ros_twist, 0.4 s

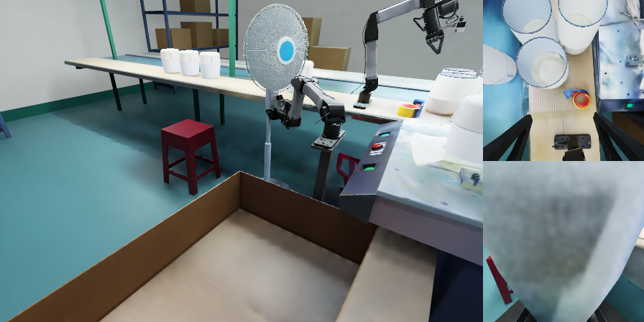R -488 81 -64, -92 40 0, 40 92 1, 52. L 270 354 310, 47 0 -88, -1 -100 0, 92. Camera 231 -1288 421, -49 72 -49, 82 57 1

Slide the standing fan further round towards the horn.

right_twist: {linear: {x: 0.065, y: -0.022, z: -0.016}, angular: {x: 0.00, y: 0.03, z: -0.04}}
right_gripper: {position: 0.011}
left_twist: {linear: {x: 0.000, y: 0.000, z: 0.000}, angular: {x: 0.00, y: 0.00, z: 0.00}}
left_gripper: {position: 0.092}
